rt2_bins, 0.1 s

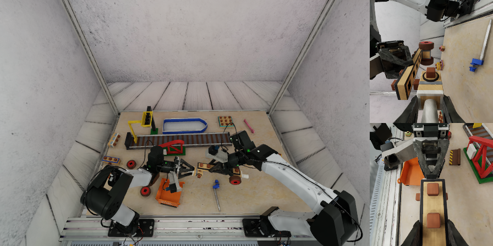R 203 -57 200, 1 77 -63, 99 -11 -11, 31. L 206 28 160, -12 -99 -10, -11 11 -99, 30. Camera -125 54 880, 66 1 -75, 0 -100 -1

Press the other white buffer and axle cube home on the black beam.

0 128 128 128 128 128 128 255 129 128 129 128 128 128 255
